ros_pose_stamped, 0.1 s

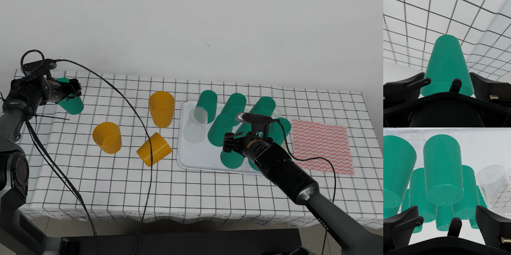R 325 -179 154, 58 5 -82, 2 100 7, 83. L 464 383 122, 53 10 -84, -32 94 -9, 78. Camera 5 10 838, 45 -5 -89, 4 -100 8
right_pose: {position: {x: 0.3248, y: -0.1791, z: 0.1537}, orientation: {x: 0.021, y: 0.952, z: 0.030, w: 0.303}}
right_gripper: {position: 0.0833}
left_pose: {position: {x: 0.4644, y: 0.3826, z: 0.1215}, orientation: {x: -0.166, y: 0.945, z: 0.002, w: 0.282}}
left_gripper: {position: 0.0784}

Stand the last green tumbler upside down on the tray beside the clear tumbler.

right_pose: {position: {x: 0.3209, y: -0.1699, z: 0.1822}, orientation: {x: 0.079, y: 0.951, z: 0.111, w: 0.279}}
right_gripper: {position: 0.0841}
left_pose: {position: {x: 0.4552, y: 0.3498, z: 0.1543}, orientation: {x: -0.198, y: 0.937, z: -0.092, w: 0.271}}
left_gripper: {position: 0.0372}
